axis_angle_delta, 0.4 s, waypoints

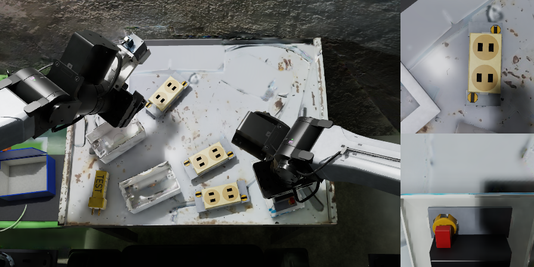R 174 -130 676, 0 1 -100, 31 -95 -1, 39. L 319 154 766, 39 -32 -86, -63 -78 0, 58. Camera -1 -8 1504, 31 4 -95, 1 -100 -3

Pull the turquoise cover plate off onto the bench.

right position: -0.1 -0.1 4.3; rotation: 0.94 0.31 -0.13 0.6; gripper: 3.1
left position: -2.0 -2.8 2.6; rotation: -0.21 -0.75 -0.62 22.2; gripper: 9.2
